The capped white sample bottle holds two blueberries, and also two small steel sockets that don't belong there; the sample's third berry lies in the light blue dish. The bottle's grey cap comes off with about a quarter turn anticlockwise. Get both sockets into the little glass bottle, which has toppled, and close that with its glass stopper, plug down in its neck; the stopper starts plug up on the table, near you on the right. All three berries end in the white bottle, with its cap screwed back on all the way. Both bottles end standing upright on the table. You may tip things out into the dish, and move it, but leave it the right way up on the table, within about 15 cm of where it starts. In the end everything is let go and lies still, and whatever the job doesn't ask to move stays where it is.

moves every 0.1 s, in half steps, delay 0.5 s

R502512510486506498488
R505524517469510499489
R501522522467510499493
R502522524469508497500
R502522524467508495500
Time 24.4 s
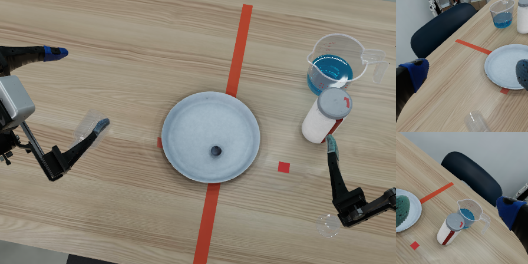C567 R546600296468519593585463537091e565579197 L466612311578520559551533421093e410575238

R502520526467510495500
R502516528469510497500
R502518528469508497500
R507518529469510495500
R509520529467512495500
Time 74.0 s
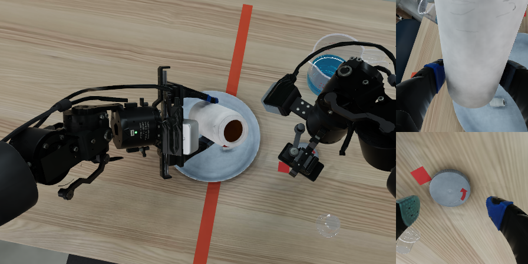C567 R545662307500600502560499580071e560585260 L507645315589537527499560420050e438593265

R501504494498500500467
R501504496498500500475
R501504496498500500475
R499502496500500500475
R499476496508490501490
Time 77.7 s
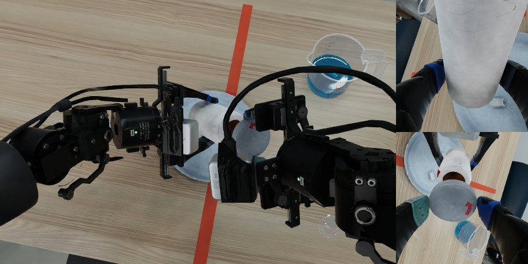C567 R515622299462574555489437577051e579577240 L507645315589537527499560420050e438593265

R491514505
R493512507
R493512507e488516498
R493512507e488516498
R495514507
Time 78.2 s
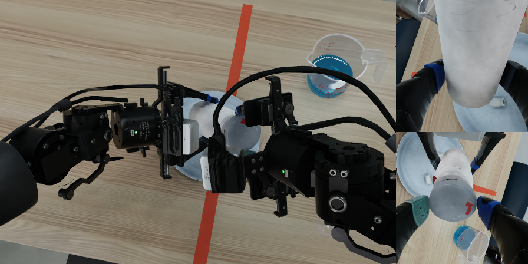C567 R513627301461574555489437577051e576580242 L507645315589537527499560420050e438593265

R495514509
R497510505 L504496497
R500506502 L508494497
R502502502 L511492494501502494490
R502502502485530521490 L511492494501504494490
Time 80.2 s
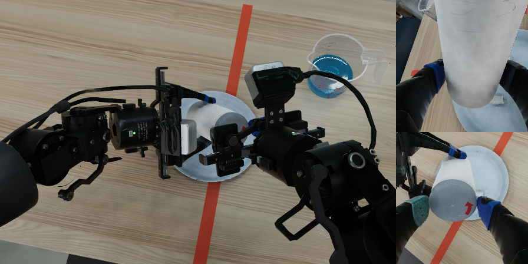C567 R511630304460573555592535520051e558597229 L507646315589537528500560420050e439594265

R500502498483530523490 L504496499
R500500500500500500490 L506496499
R500500500500500500490 L504494501
L504496499
L504498497
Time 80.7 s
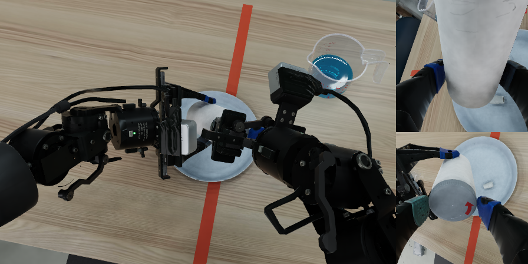C567 R511630304460573555586551493051e553599227 L507646315589538527499559420051e439594265

L504498499
L504496499
L504496499500500500533
L504496499500500500534
L500500500500500500526
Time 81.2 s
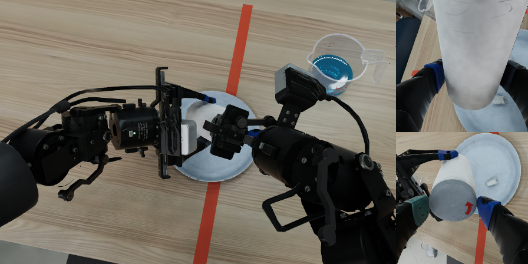C567 R511630304460573555585553492051e552600226 L507646315589537528500560420050e439594265

L492508503498498502507
L494508503
L492508503
L492508503
L492508503
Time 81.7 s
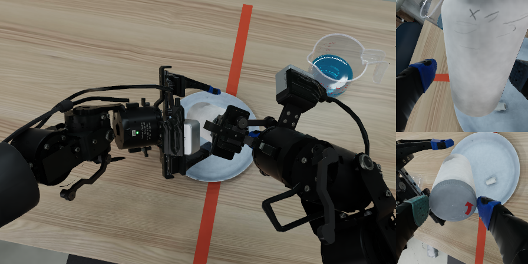C567 R511631304460574555584553490051e552600226 L509644315590535526500560420082e439594265

L492508503
L465498495
L437488487
L438498491499496508500
L428508493495490507500
L424502490492486501500
Re485504494 L423504488490486502500
R526498510489498492490e497502521 L424516493486480500500
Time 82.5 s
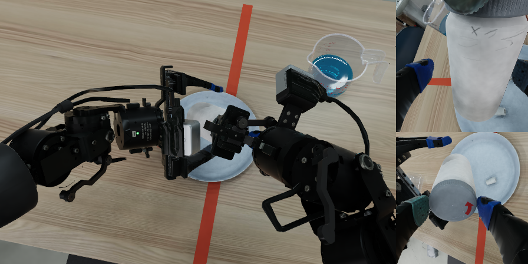C567 R511631304460574555584553490051e551600226 L505640313591532526501561421082e435593263

R551498518477498483490 L433520498483472495500
R573490537478500477490 L435526500480468491500
R581488542478498473490 L439528497478470491500
R581494538476498473490 L437530498479470493500
R581498538476498473490e526468575 L439528499480470491500
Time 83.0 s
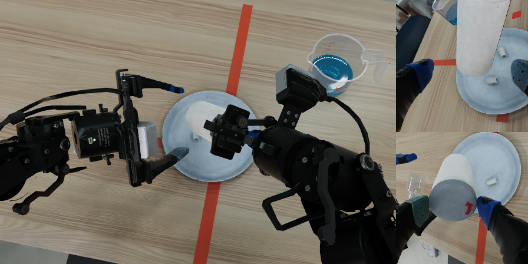C567 R511631302459576550585552489051e552599229 L493639312589531533511556418082e427590258

R580502536474498474490 L439528497480468491500
R578500536474496474490 L441528497478468491500
R578500536474496474490 L443528497478470491500
R578500536474498474490 L443528497478470491500
R572508531476500477490e504448566 L443526497478470491500
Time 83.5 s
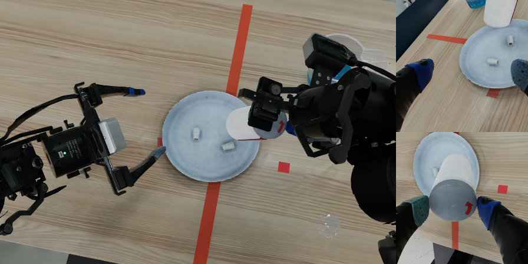C567 R528631309475592530593531482051e557595244 L481641313583525551539540417082e424590252

R555512528479498483490e499452559 L448526494478472491500
R539508518488498486490 L465522493485482496500
R520514513497500492490 L469522493485486496500
R505526507 L467520497485484494500
R502530502 L465520497485482496500
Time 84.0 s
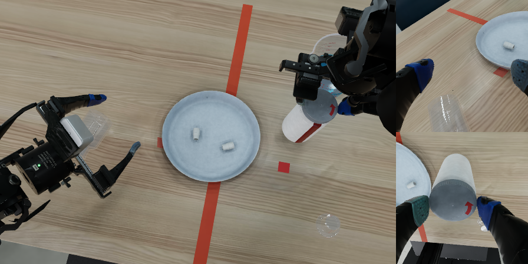C567 R547635316495600503598505481051e559586259 L467645314568524569566520428082e423590246

R502520500 L475518494488488498500
R502510500e505490505 L481516493490490498500
R504508499e509488505 L479516495490490498500
R506508497 L479516495490490498500
R504508497 L479516495490492500500
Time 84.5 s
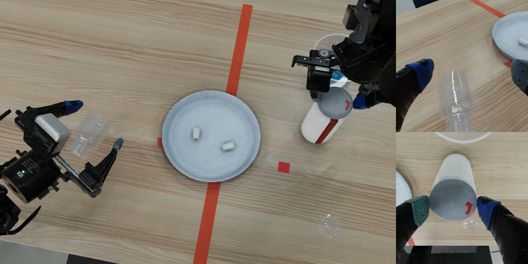C567 R551639318499600500598501481051e558582265 L461647315560526575576510436082e423591244

R504508497 L479516495490492500500
R504508497 L479516495490490498500
R504508497 L485514494492494499500
R504508497 L493512493494498503500
R504508497 L493512495494500503500
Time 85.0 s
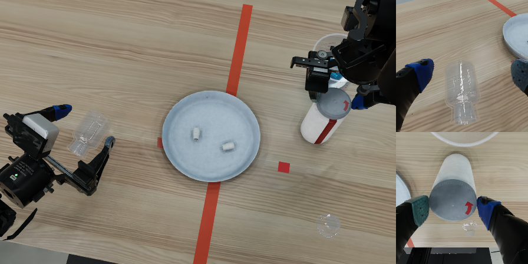C567 R551639319499600500598501481051e558581266 L457648315555527579581504442082e423591242

R504508497 L493512495494500503500
R504508497 L495508497
R504508497 L495508497
R504508497 L493508497
R504508497 L493508495
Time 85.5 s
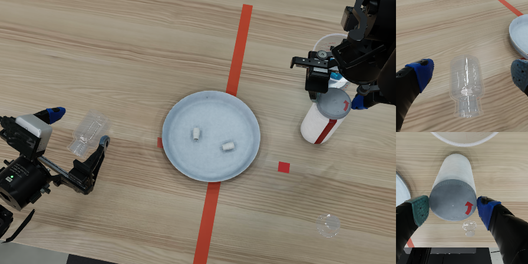C567 R551639319499600500598501481051e558581266 L455648314552528580584500445082e423591241

R504508497 L493508495
R504508497 L493508497
R504508497 L493508497
R504508497 L493508497
R504508497 L493508497
R504508497 L493508497
R504508497 L493508497
R504508497 L496506499
R504508497 L498504498
R504508497
R504508497
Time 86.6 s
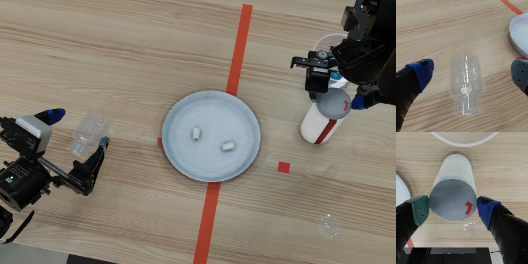C567 R551639319499600500598501481051e558581266 L455649314552529580584500445082e423591241

R504508497
R504508497
R504508497
R504508497499502496522 L500528510500488500492
R504508497499502496522 L499552522500476500492
R503506495498500498518 L510556525500478498495
L520544523503488495500
R500474500508488501500 L515522520504496497500
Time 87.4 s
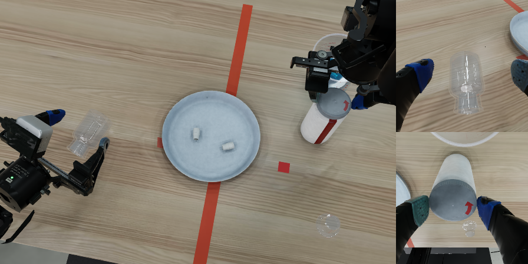C567 R551640319500600500598500481052e558581266 L454651314551531581585500447081e426593243

R496446501516478502500 L517504516
R477452493523472503500e551488466 L514490514506502497460
R457474484523470503500e543494465 L509494507504500497460
R445498474520468501500 L507496503502500500468
R435510474521470503500 L507496505502502500482
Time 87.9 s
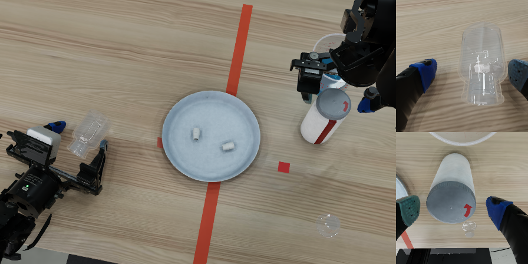C567 R550638318499600503599501486071e561581264 L453662316539533586591500459075e434597246

R454512479512482502500 L505496505502502500482
R454520479512480502460 L503482504489500506482
R449526484520476501460 L505468503476500512490
R458526480512480502464 L501470494481504509490
R460534480510480502483 L489470492483502511490
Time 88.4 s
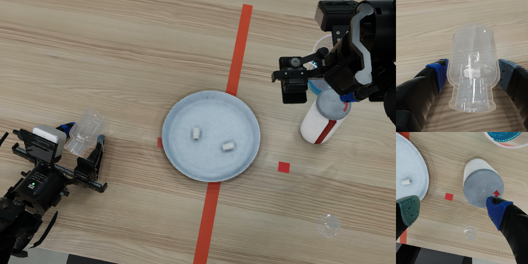C567 R537633315491598520599507512071e566582257 L454662317539531586591500458047e434597246

R455542487516476502494 L491474493474500514490
R461540482510480502500 L500466500483502509490
R460542478510480502500 L502472500485502510490
R457546484519476503500 L504482489476500514490
R462542479510480502500 L509480495483502509490
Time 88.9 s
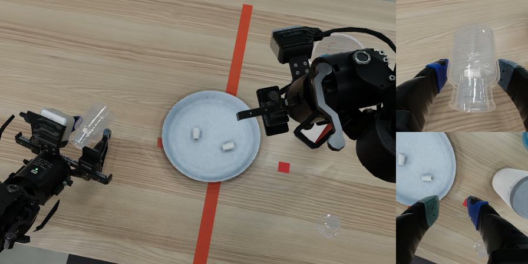C567 R528638313486594531596506526024e566586253 L455659317537548579591499458047e427594242

R471552480510480502500 L513480494483502509490
R470558490519474503500 L514488488474500514490
R479550485510482500500 L517486495485502508490
R494526487500494498500 L522484499485502508490
R500504498 L524492486476500514490
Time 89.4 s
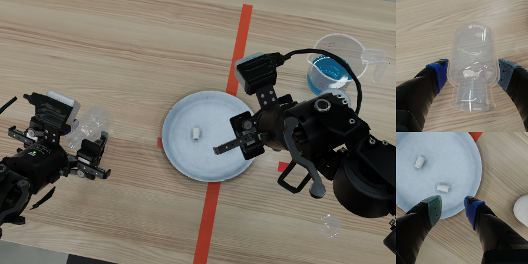C567 R517647309476589538589505545024e563590249 L457653315533565568590499456047e422589241

L538488484472502512490
L541488488474502512490
L543490489474502512490
L545490489474502512490
L545488491474502512490
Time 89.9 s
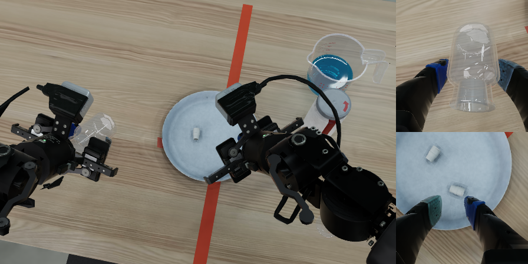C567 R513655307470585542583502555024e561592247 L459654308522585547591501458047e421589244

L547488491474502512490
L545490491474500512490
L545492489474500512490
L545494489472502512490
L545494489472502512490e546498560
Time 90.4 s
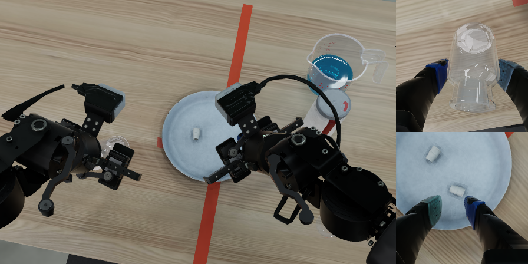C567 R513655307470585542583502556024e561592247 L466654300509598519590500457047e427592252

L540502494474500512490e546494560
L531508501477502510490
L521508507485500508490
L519508507490500503490
L515510506492502501490e517488530
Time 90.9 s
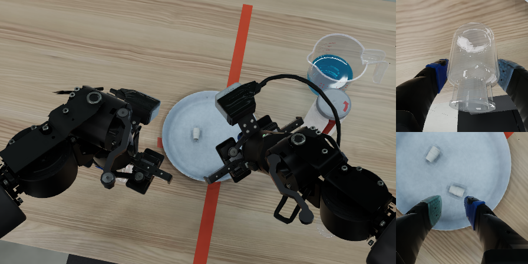C567 R513655308470585543583502556024e561592248 L474655293495599490590500456047e437594261

L509510507494502503490e511484531
L504510512497500505490
L502516510498500502490
L503520508498502502490
L501520506
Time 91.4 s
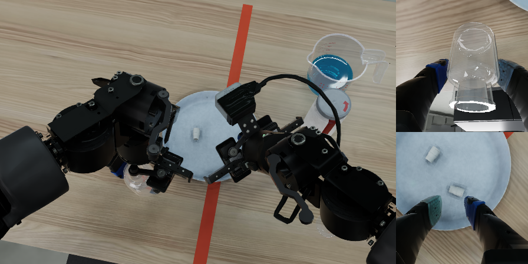C567 R513655308470585543583502556024e561592248 L477658292490597476590499457047e444594269

L501518504e504494512
L499518504506502501490e499494508
L497516507506502501490
L499516504506500499490
L499516504508502499490
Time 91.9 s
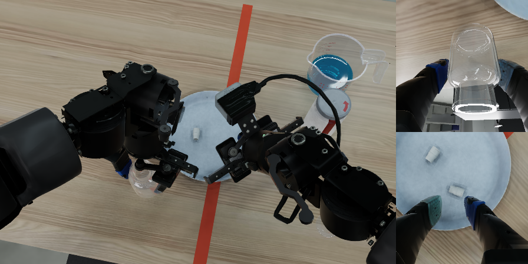C567 R513655308470585543583502556024e561592248 L478659292488594469590498457047e447592273

L499516504508502499490
L499516504508502499490
L501516504508502499490
L501516504506502499532
L501516504506502499532
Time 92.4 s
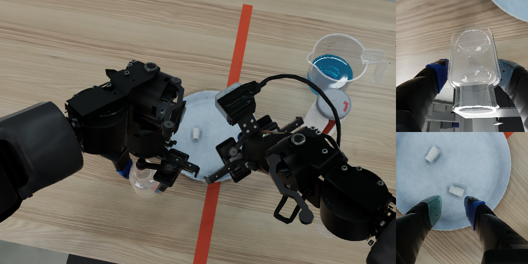C567 R513655308470585543583502556024e561592248 L478659292488594469590498458047e448591274

L495508495500500502524
L502502498502502500506
hold
hold
hold
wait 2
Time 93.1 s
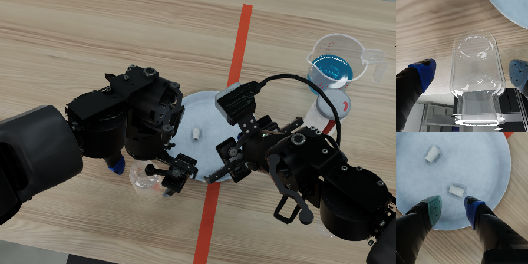C567 R513655308470585543583502556024e561592248 L478661293488595472590499457078e448591274

R499504504502512500508 L500474502511504492500
R497508509502524500508 L500448502520508483500
R493512505500530502505 L490434503525510480500
R488514504499530504500 L484432500523508480500
R492524501498524502500 L460440502524508482487e410456481
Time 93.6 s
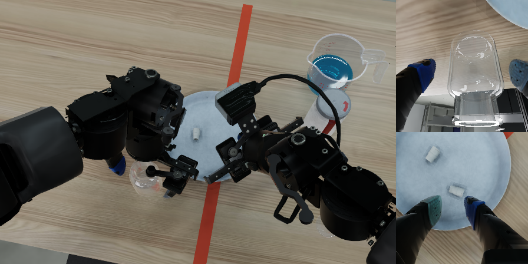C567 R513655308471585544584501554025e560593247 L479660293489596474590498456078e444591273

R492532499498518502500 L438450505524506482487e405444474
R495530497498512500500 L434466508515504492492
R497528494498506500500 L430474507511502494500
R499526496 L430474507513504492500
R501530496 L417474503513504492500
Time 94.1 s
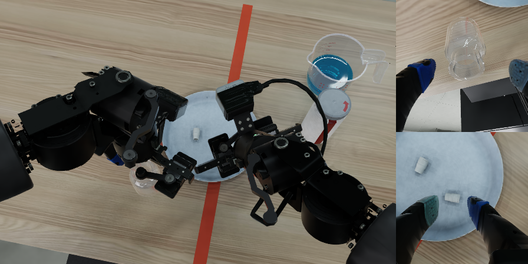C567 R512658311481585550594500535030e556595247 L478645293507600495584491446070e430586269

R499520496 L413476503513502492500
R499510494 L411476502513502492500
R497502496 L411476502513502494500
R499502496498502502470 L409476500513502494500
R499502496498502502470 L411474502513502494500
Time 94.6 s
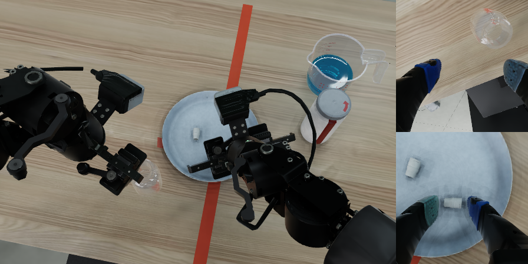C567 R512663311483585551595500531030e552597247 L466639295517598506580490440066e416574262

R499504496498500500481 L409474502512502496500
R499504494498500500481 L438484502506498501500
R499504494498500502481 L465494499501496504500
R499474496498492502490 L492498499
R499446494498482500490
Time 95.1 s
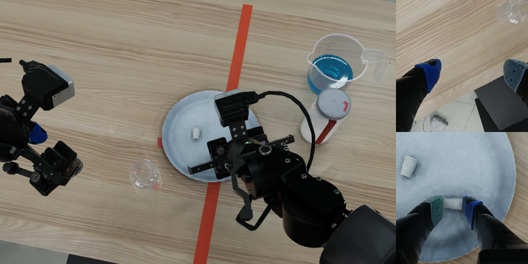C567 R512664311483585551595500531020e551597247 L448632296531593519574489434066e405557253

R483436484502476500490
R470440474504474499490
R464456465500476500490
R460466462500478500490
R455472458500480500490e498506488
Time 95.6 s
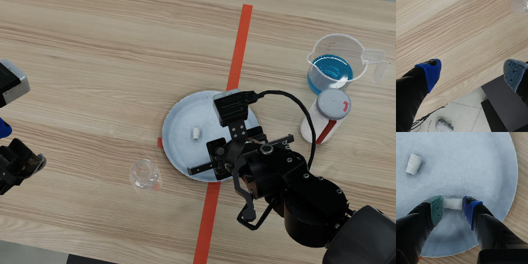C567 R511660310480585548593502536020e553596247 L441630297530593521575491435066e404549250

R449476455500480500490e492510487
R445480448498478502490
R444478452498478502490
R453482455496482503490
R465486467498486502490
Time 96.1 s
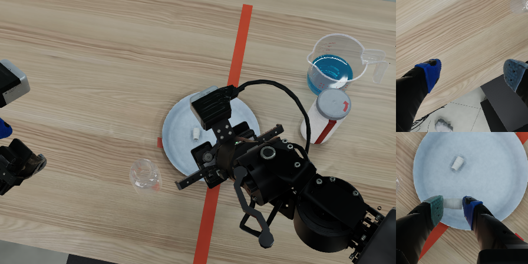C567 R502648302471585544583499555020e558594247 L442630297530593521575490435066e404549250

R468488477500488500490e482512489
R471492482498488500490e478514487
R467492483496490503490
R476492490498492502490
R480494491498494502490
